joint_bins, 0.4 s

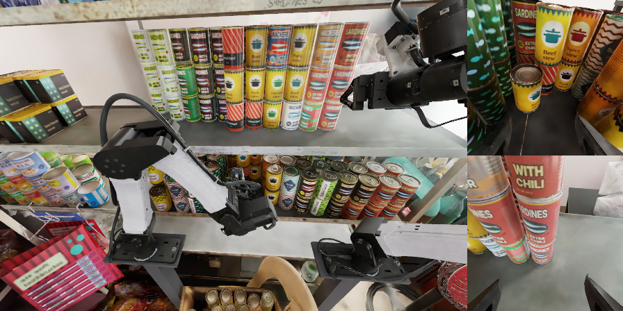R joints 44 49 90 -74 31 19, 184 -253 419, 88 13 -46, 14 -99 -1, 84. L joints -83 104 43 -6 -74 -71, 199 30 93, 97 1 -25, 4 -99 10, 64. Camera -245 5 570, 79 8 -60, 8 -100 -4

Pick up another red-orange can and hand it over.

201 140 125 118 182 171 232 93 78 82 174 139 182 181
